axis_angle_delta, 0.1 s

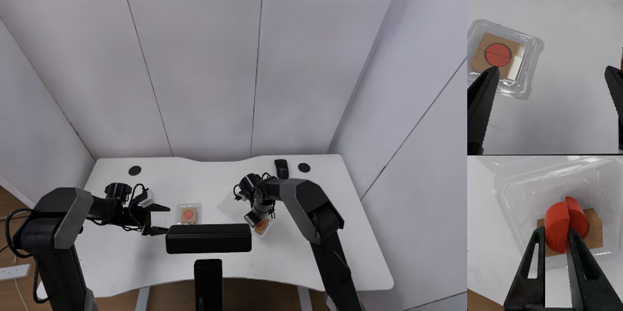R 355 -122 52, 7 5 -100, 63 -78 0, 17. L 324 190 133, 16 -85 -50, -92 -31 23, 88. Camera -46 -36 891, 66 0 -75, 0 -100 0

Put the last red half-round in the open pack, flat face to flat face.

right position: -0.2 -0.2 -0.3; rotation: 0.81 0.34 -0.48 0.4; gripper: 1.2
left position: 0.0 0.0 0.0; rotation: 0.95 0.32 -0.02 0.1; gripper: 8.8
